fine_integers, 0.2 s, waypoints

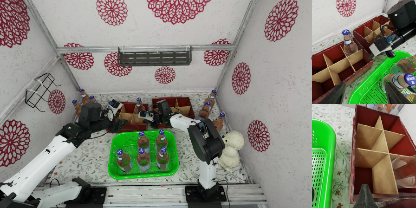R 378 14 135, 22 81 -55, 96 -9 25, 0. L 295 116 284, 63 -55 -55, -65 -76 0, 63. Camera -128 -63 865, 67 0 -74, -1 -100 -1
37844,1385,13450,-16829,-17450,-11512,0,29525,11630,28405,23508,-8664,12651,6324

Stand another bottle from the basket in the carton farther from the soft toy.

37400,1007,12384,-17175,-17406,-10999,0,24520,12642,26691,24049,-8930,11540,6400
